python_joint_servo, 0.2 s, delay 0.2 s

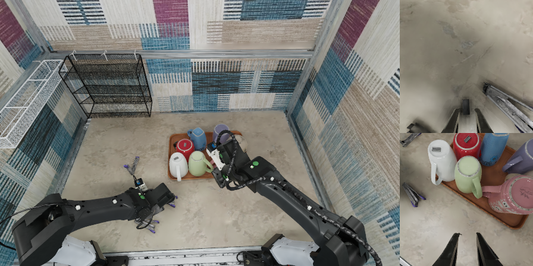R joints 34 70 59 -45 1 0, 267 -130 176, 47 30 -83, 55 -83 1, 24. L joints -53 86 40 -34 -24 -75, 207 142 22, 41 12 -91, 40 -91 6, 21. Camera -123 -58 883, 64 -1 -77, -3 -100 -2
right.servo_j([0.586, 1.217, 1.025, -0.779, 0.018, -0.005])
right.gripper.move(0.024)
left.servo_j([-0.919, 1.502, 0.698, -0.595, -0.414, -1.316])
left.gripper.move(0.021)

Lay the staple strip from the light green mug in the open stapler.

left.servo_j([-0.916, 1.552, 0.712, -0.589, -0.416, -1.342])
left.gripper.move(0.022)
